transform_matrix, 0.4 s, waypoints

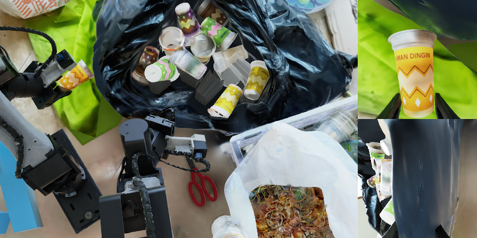R 259 216 101, 68 46 -57, -41 -41 -81, 34. L 83 445 47, 54 -1 -84, 0 -100 2, 46. Camera 147 2 1049, 13 20 -97, 84 -54 0
right matrix: 0.608 -0.415 0.677 0.259 -0.789 -0.406 0.461 0.216 0.084 -0.814 -0.575 0.101; gripper: 0.034
left matrix: 0.842 0.004 0.539 0.083 0.012 -1.000 -0.012 0.445 0.539 0.016 -0.842 0.047; gripper: 0.046

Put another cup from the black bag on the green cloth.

right matrix: 0.609 -0.415 0.676 0.259 -0.789 -0.406 0.462 0.216 0.082 -0.814 -0.575 0.101; gripper: 0.031
left matrix: 0.843 0.019 0.538 0.080 0.034 -0.999 -0.019 0.438 0.537 0.034 -0.843 0.122; gripper: 0.053
